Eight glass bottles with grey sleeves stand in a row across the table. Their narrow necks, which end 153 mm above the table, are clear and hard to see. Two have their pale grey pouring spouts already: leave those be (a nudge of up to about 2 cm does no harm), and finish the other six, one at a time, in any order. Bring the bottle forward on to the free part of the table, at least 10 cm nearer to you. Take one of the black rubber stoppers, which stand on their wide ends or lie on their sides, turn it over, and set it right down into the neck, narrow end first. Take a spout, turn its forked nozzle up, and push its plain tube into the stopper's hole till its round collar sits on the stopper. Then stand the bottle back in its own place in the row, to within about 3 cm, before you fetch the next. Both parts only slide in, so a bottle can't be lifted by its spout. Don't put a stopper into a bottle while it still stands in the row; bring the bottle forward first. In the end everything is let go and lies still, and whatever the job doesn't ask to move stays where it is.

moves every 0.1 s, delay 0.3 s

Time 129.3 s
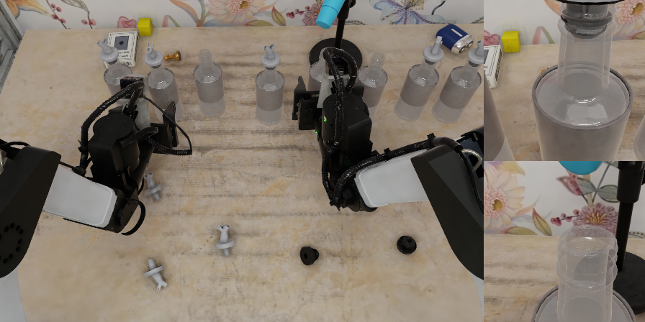C558 R529651388495515599600503505070 L451657378511522597599501488068

R506507502497501497500 L503489487503501499500
R506507502497501497500 L503487492504501499500
R506506502498501497500 L502485496504501499500
R506506502498501497500 L502485496504501499500
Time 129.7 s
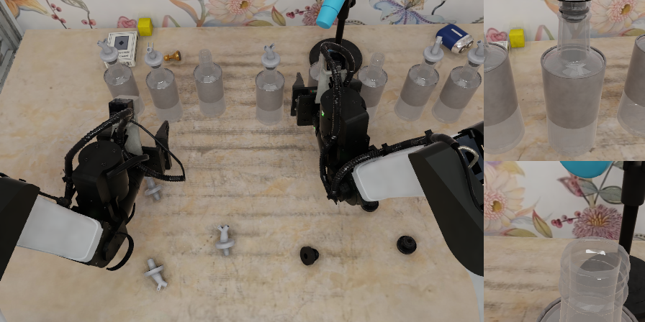C558 R528652390495515599600502505070 L451654366512522597599501488068

R505505502498500498464 L503485496504501499500
R503504502499500498464 L503486496504501499500
R500503501499500499480 L503488497504501499500
R499503500499500499481 L502493498
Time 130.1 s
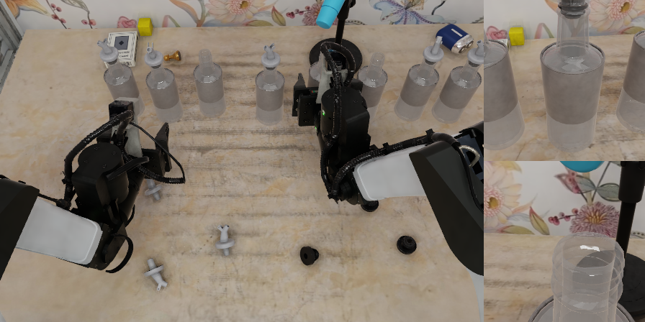C558 R529652390496517599600501504062 L451654366512522597599501488068

R499503499499500500481 L501497499
R500503499
R500503499
R500503499
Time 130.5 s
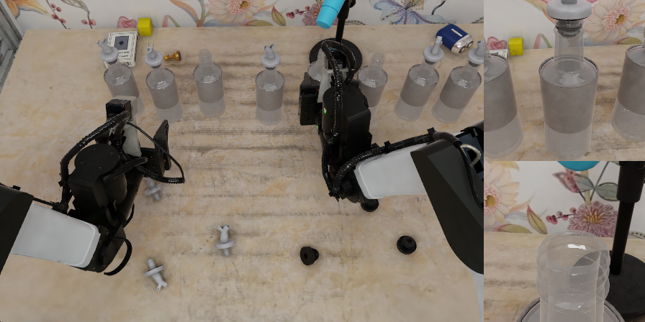C558 R530653391495517598600500505053 L451651365513518597599500487068

R500503499
R500503499
R500503499
R500503499
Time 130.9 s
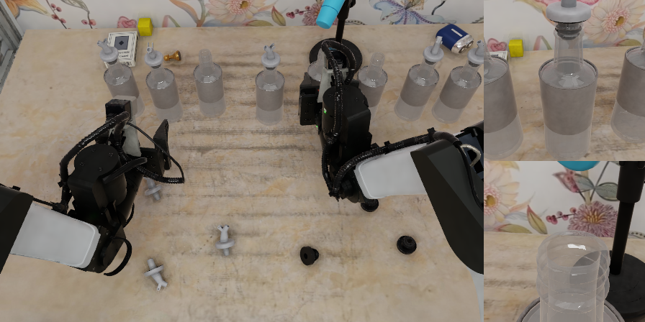C558 R530653391495517598600500505053 L451651365513518598599500487068

R500503499
R500503499
R500503499
R499485500502500501490
R499468501505500502490
R497459487506498503490
R495451473508495503490
R484455452507484503490
R470459439508473503490
R454463441508461503490
R444468447508452502490
R443468454509448503490
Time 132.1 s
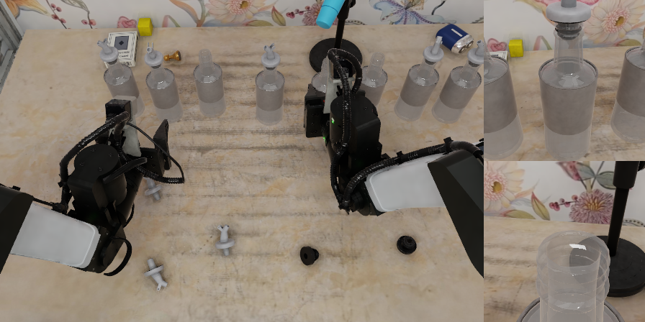C558 R531652384493521598600499507053 L451651365513518598599500487068

R445468454510447503490
R450468455510449504490
R456467457511452504490
R464470467512461505490
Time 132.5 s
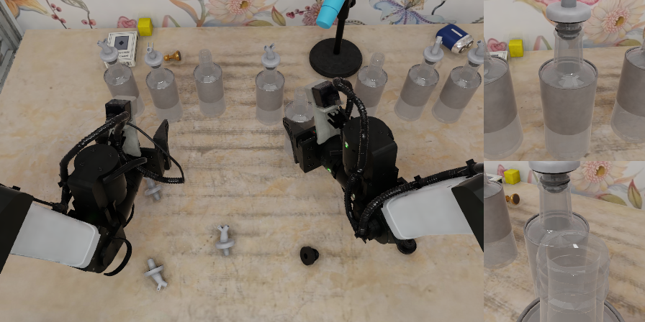C558 R518652367456524587589501545053 L451651365513518598599500487068

R471474477513470506490
R482481491512482506490
R490485499512491505490
R496489502509496503490
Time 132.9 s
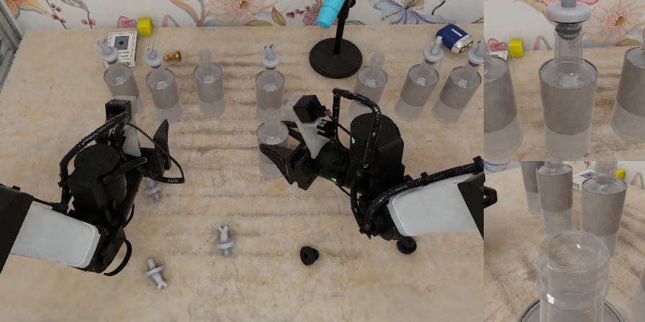C558 R504652355421522557559503581053 L451651365513518598599500487068

R498493502507498502490
R500497501504499501490
R500501501502499500490
hold
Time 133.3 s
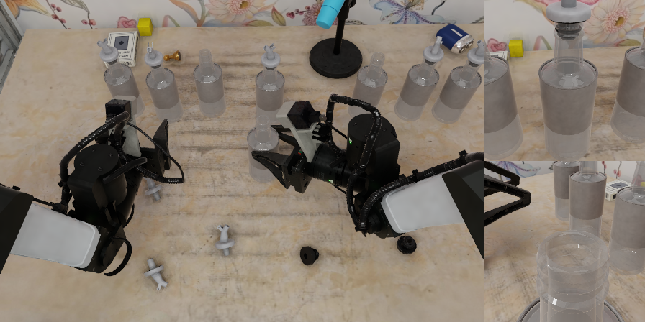C558 R501652354415518549550501587053 L451651365513518598599500487068

hold
hold
hold
hold
